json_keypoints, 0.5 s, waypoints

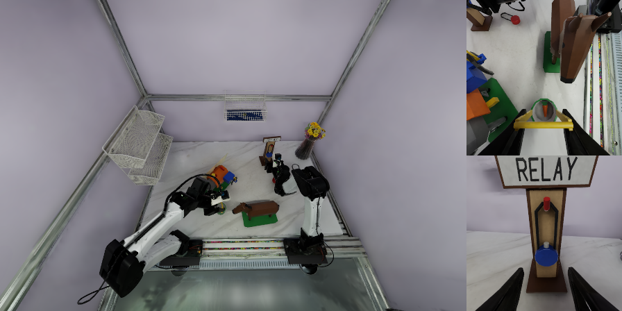R 496 -206 96, 99 14 -10, 14 -99 -1, 63. L 172 113 139, 17 -64 -75, -98 -18 -6, 53. Camera -125 63 892, 63 -2 -77, -1 -100 1
{"right": {"points": [377.8, -222.3, 108.0, 490.5, -165.1, 96.6, 501.8, -246.8, 96.1]}, "left": {"points": [152.0, 189.7, 228.8, 136.4, 106.5, 136.3, 207.7, 119.7, 141.0]}}

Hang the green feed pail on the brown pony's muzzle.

{"right": {"points": [377.8, -222.4, 108.1, 490.4, -164.8, 96.6, 501.8, -247.1, 96.2]}, "left": {"points": [128.1, 171.0, 224.8, 124.4, 88.0, 136.8, 155.6, 92.2, 137.2]}}
